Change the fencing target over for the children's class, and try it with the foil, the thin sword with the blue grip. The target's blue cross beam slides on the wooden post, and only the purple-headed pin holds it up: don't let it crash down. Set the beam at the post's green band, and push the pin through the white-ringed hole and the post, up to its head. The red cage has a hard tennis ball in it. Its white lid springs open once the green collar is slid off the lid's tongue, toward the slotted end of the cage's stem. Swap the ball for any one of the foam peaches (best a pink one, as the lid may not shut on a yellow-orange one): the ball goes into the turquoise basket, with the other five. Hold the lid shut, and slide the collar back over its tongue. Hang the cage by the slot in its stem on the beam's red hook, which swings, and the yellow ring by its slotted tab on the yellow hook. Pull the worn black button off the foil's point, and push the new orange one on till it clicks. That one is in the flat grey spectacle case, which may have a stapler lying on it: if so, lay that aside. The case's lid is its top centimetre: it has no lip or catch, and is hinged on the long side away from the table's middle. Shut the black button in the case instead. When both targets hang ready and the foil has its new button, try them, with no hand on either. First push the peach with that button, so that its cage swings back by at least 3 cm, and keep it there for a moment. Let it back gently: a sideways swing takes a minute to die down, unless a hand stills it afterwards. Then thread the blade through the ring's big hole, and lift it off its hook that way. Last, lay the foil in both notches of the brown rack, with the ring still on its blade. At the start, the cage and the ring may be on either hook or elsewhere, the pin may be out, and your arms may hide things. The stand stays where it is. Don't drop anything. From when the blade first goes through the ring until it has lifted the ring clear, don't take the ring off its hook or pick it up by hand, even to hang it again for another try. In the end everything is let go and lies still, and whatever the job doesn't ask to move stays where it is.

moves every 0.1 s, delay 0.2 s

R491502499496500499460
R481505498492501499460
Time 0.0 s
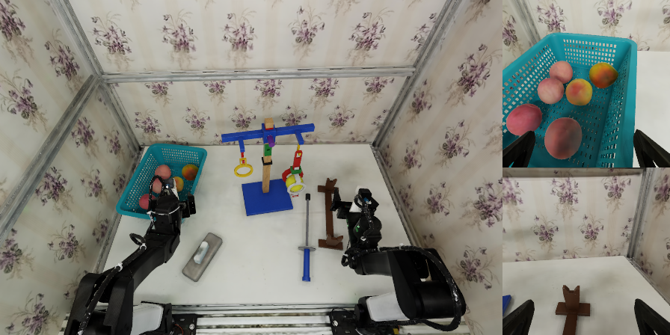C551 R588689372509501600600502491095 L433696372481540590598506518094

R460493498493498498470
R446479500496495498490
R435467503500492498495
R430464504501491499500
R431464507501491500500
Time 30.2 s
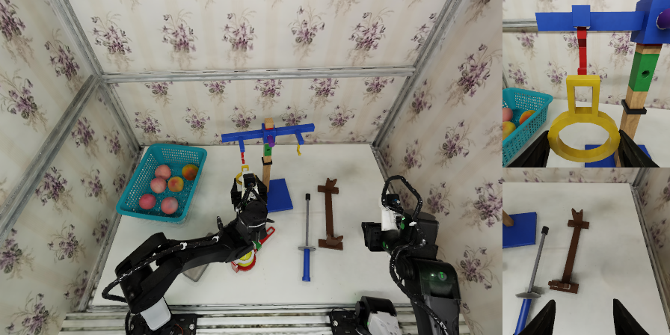C551 R590672331500566575600500500053 L497668370483501599599500517063

L498494496
L498497497
L498498498
L498497498
L499497498
L499497498
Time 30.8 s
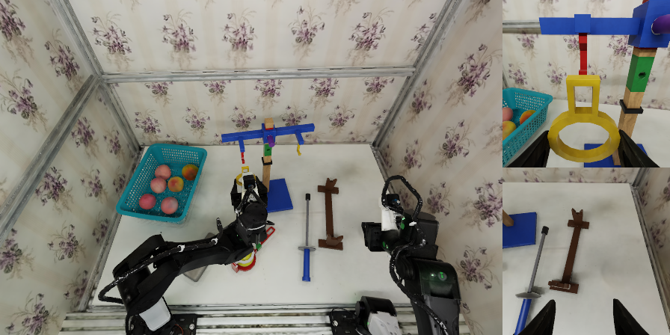C551 R590672331500566575600500500053 L497667368484500599599499516063

hold
hold
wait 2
L499499488499497502490
L497496475498495503490
L518491471498495503490
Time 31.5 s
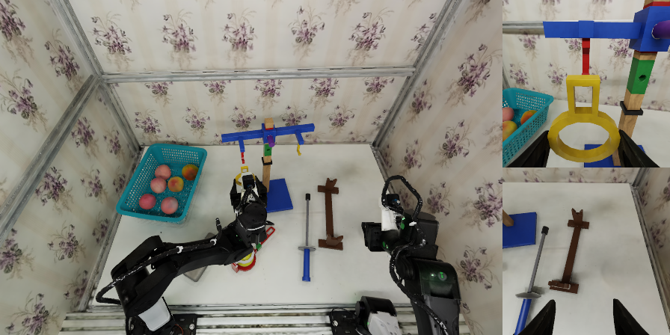C551 R590672331500566575600500500053 L497666368483500599599498517063

L537486474498496503490
L560486488499498503490
L574492500498499503490
L580502511497500505490
L581507516497501507490
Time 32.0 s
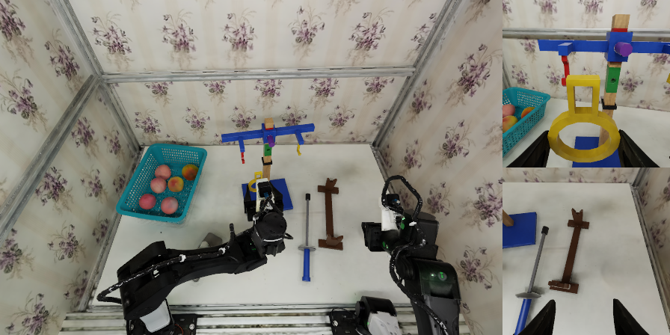C551 R590672331500566575600500500053 L510658358482500598598497518063

L573508524499501504490
L566509529500502502490
L540515535500502501490
L521520539500502501490
L502523540499500503490
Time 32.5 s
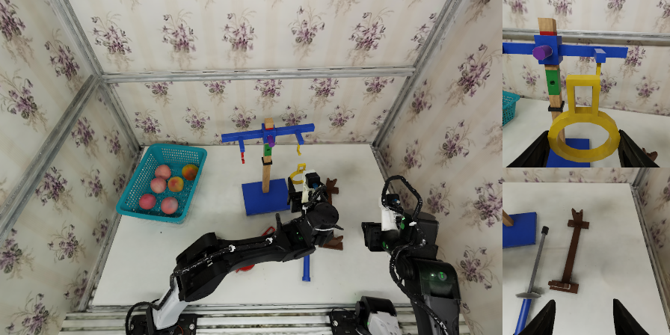C551 R590672331500566575600500500053 L540657364484500599599495516063

L496523542499498503490
L499519529499499503490
L505516517
L509512509500503502490
L509510507500503502490
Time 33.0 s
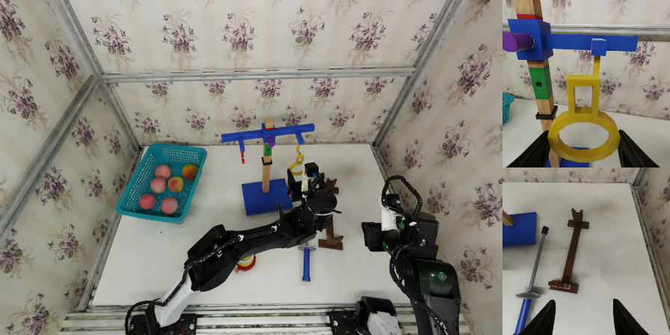C551 R590672331500566575600500500053 L539662375481500598598496519063

L510510506500503501490
L509511506500502502490
L508510505
L505506503
L502500502
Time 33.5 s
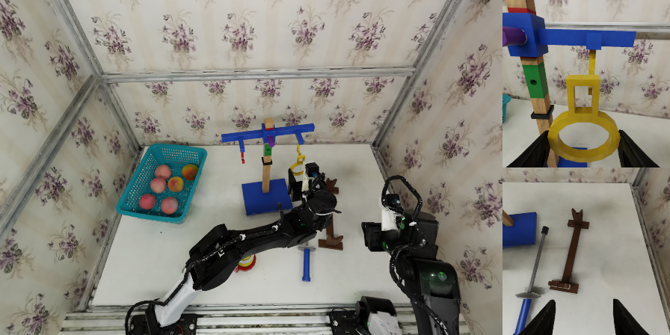C551 R590672331500566575600500500053 L541664376482500598598497518063

L500496501
L499495501
L498499501
L498501500
L499501500
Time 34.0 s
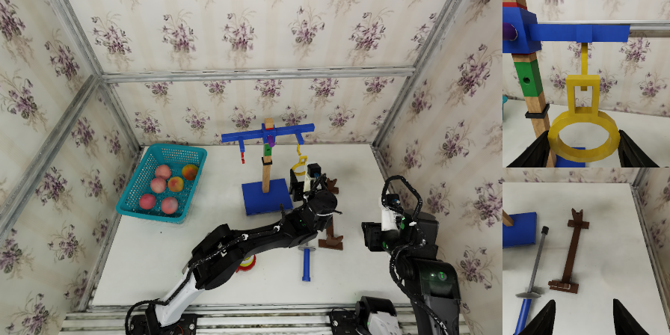C551 R590672331500566575600500500053 L542665377483500599599497517063

hold
L499501501
L499501501
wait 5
L499504505499501501490
L499507510
L498507514
L498506516500500501490
L500504511
L503501505
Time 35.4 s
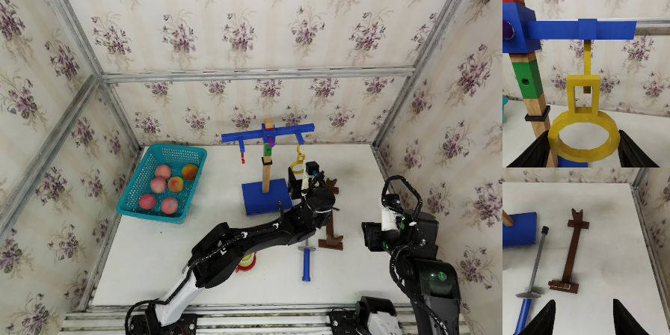C551 R590672331500566575600500500053 L541666380483500598598499517063

L504499500
L505498498
L505499498
L504499498
L504499498
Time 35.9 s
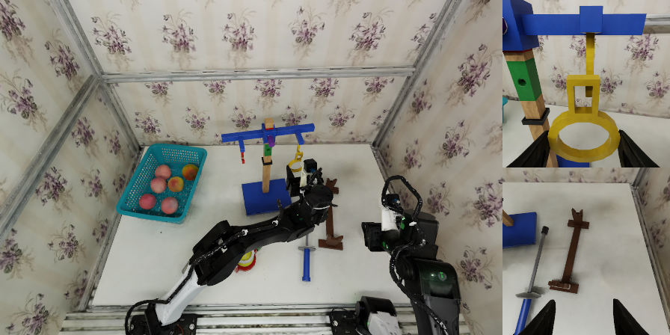C551 R590672331500566575600500500053 L540666382482500598598499518063

L503500498
L503500499
hold
hold
hold
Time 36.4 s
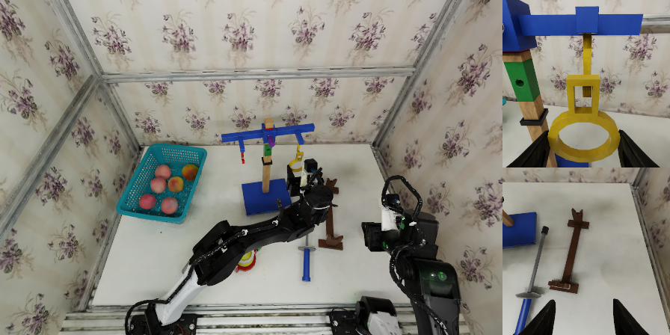C551 R590672331500566575600500500053 L541666383483500598598499517063

hold
L501500501500501500490
L501500502
L501499503
L501499504
L500499503
hold
L499502501
L498502501
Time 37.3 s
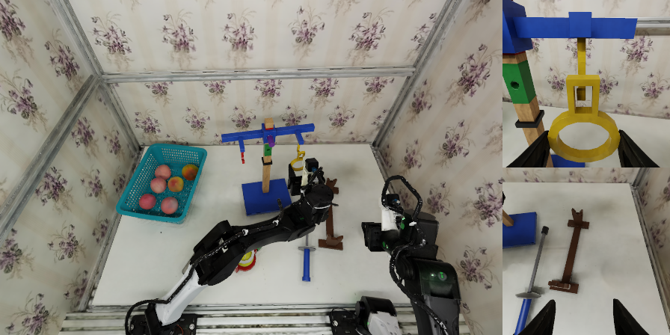C551 R590672331500566575600500500053 L542666383484499599599498516063

L498502501
L498502501
L499502501
L499502501
L498501501
L498501501
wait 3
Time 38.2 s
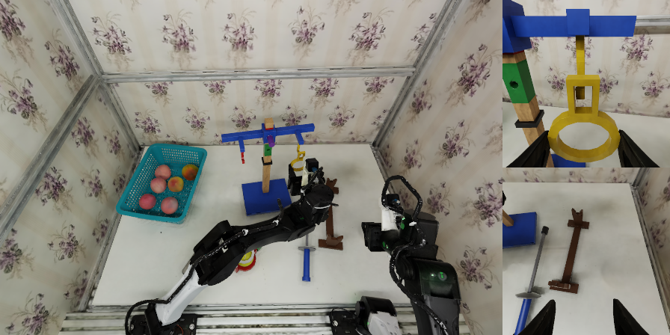C551 R590672331500566575600500500053 L542666383484500599599499516063

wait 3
L500501503
L500501506
L499502508499500500490
L499501509
L500500510
L501499510
L502498507501500497490
L502497504501500497490
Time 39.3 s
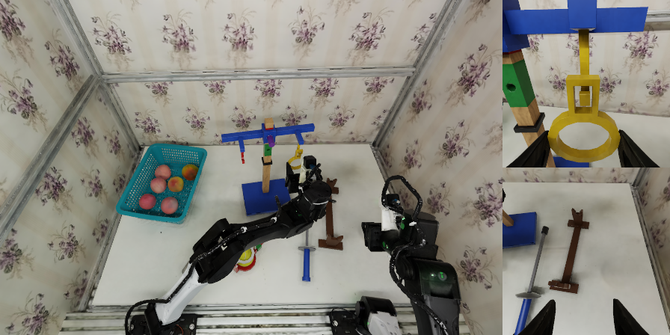C551 R590672331500566575600500500053 L540667386484501599599501516063

L503500501501500497490
L503503501502500496490
L503507501501500497490
L503511501
L503510501
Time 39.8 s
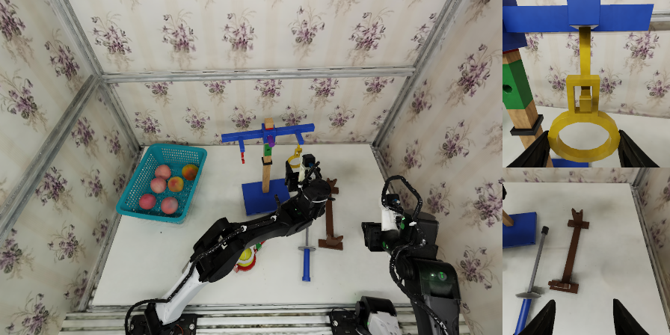C551 R590672331500566575600500500053 L540667387484501599599500516063

L502508501501500499490
L502507500
L502506500
L502505500
L502506500
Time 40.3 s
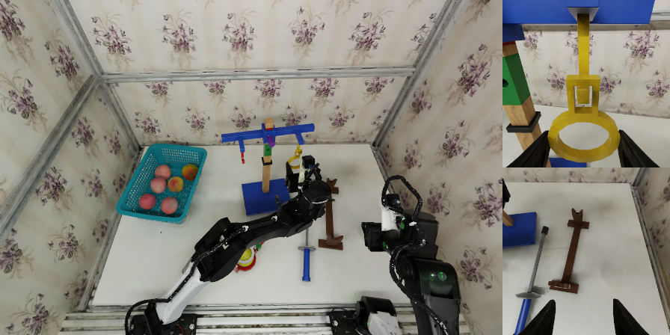C551 R590672331500566575600500500053 L540669388484501599599499516063

L501505500
L501504500
L501504499
L501504499
L501504499
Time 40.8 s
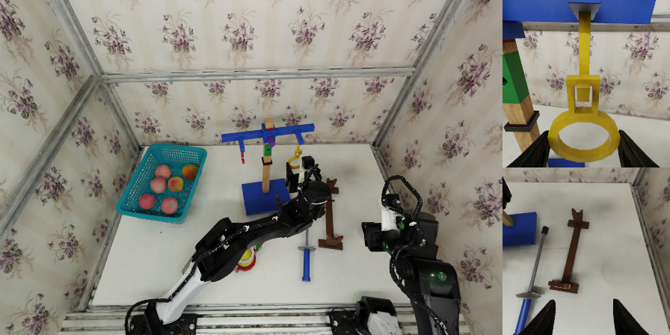C551 R590672331500566575600500500053 L540669388484500599599497516063

L500504499
L500504500
L500504500
L500504500
L500504500
L501503499
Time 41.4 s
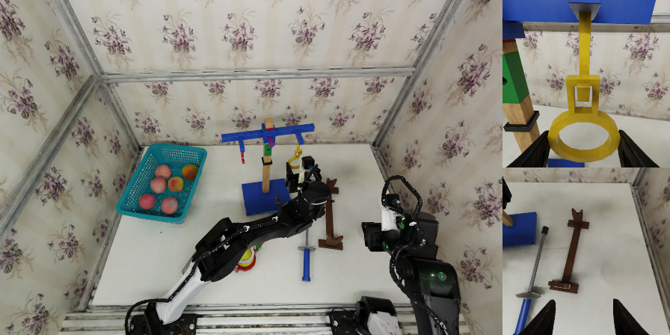C551 R590672331500566575600500500053 L540669388484500599599497516063

L500503500
L501504500
L501503500
L500503500
L501503500
L501503500
L501503500
L500503500
L500503500
L500502500
R496488512509494496500 L499502500499499500524
R492477525518487491500 L498501499500498500524
R486469535526480486500 L499498485500498499517
R481464540531474483500 L500485471503497495500
R478462541534471480500 L502470463505498491500
R477459541536469478500 L507454459508500488500
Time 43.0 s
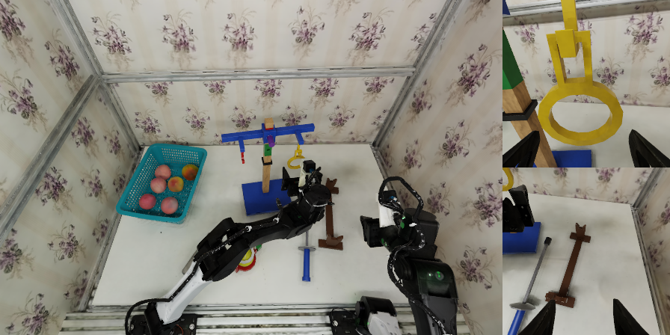C551 R588668336496556583599492510053 L540677387483504598598507517086

R476460539537469477500 L491429471512502490460
R477462538536470477500 L473409484516503492460
R477465536536470477500 L452392495518502498474
R477465534536470476500 L441382501520503501495
R477467531536470476500 L438388505519502503500
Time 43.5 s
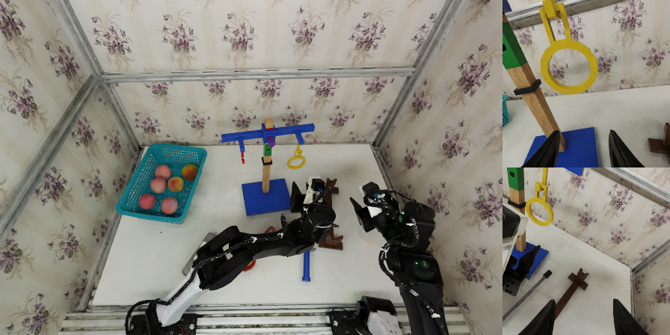C551 R581660351475527593585461535053 L542680375487502599597519512046

R476468529536470476500 L441398505517503504500
R476471527535471477500 L454415507514502501500
R476474527534471478500 L464429509512501498500
R477471526534471478500 L476442504511501493500
R478468527535471479500 L482451499510501491500
